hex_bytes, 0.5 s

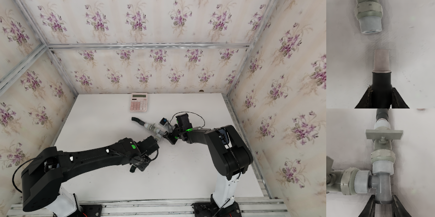R 20 765 437, -61 71 35, 52 2 85, 25. L -105 733 272, 0 96 27, 77 17 -61, 28. Camera 791, 1 77 64, 100 -1 0

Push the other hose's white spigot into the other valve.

800800800800800800FFF82A80E8BA8187F47E1FFF
